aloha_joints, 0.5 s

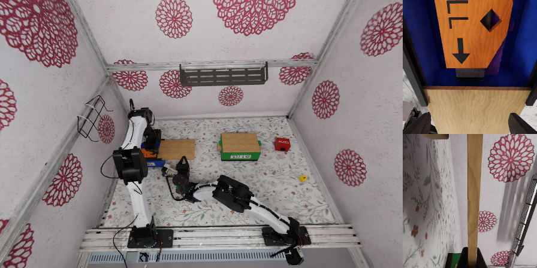R joints 66 151 97 51 67 -86, 378 166 77, 100 -2 0, 0 -2 100, 6. L joints 5 130 125 -86 9 -86, 432 311 126, 0 -16 -99, 100 -1 1, 81. Camera -115 52 888, 64 1 -77, -2 -100 -3
[0.086, 2.266, 2.190, -1.506, 0.155, -1.495, 0.87, 1.149, 2.641, 1.698, 0.891, 1.177, -1.507, 0.06]

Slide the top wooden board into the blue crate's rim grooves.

[0.086, 2.266, 2.190, -1.506, 0.155, -1.495, 0.87, 1.144, 2.651, 1.729, 0.873, 1.145, -1.520, 0.00]
